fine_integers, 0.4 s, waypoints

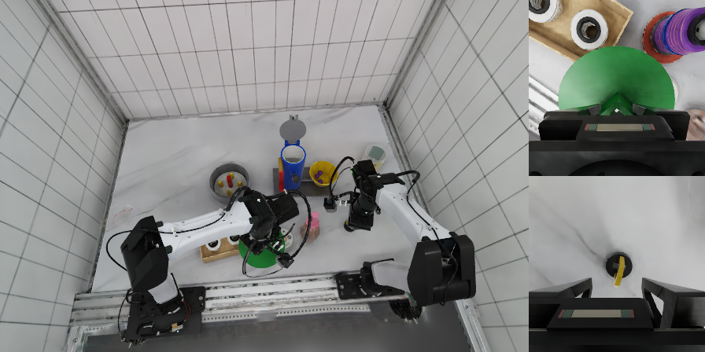R 196 -288 69, 3 0 -100, -96 29 -3, 60. L 130 20 108, 1 -1 -100, 65 -76 1, 39. Camera -121 13 933, 50 -2 -86, -7 -100 -2
19573,-28794,6942,-18530,25034,-221,6018,12971,1978,10828,29403,10796,103,3902

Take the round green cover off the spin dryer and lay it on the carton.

19549,-28792,6927,-18527,25047,-213,6042,14787,8183,10363,28933,12302,11,2290
